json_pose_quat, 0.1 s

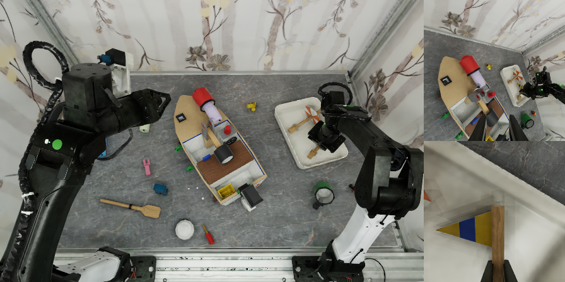R 399 -356 30, 12 -16 -98, -72 -69 3, 11. L 341 149 388, 68 -54 -50, -20 -79 57, 26. Camera 2 36 858, 45 0 -89, 0 -100 0
{"right": {"position": [0.399, -0.356, 0.030], "rotation": [0.052, 0.916, -0.389, 0.087], "gripper": 0.011}, "left": {"position": [0.341, 0.149, 0.388], "rotation": [0.320, 0.867, 0.024, 0.382], "gripper": 0.026}}

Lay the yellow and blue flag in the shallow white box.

{"right": {"position": [0.397, -0.355, 0.031], "rotation": [0.053, 0.916, -0.388, 0.083], "gripper": 0.000}, "left": {"gripper": 0.027}}
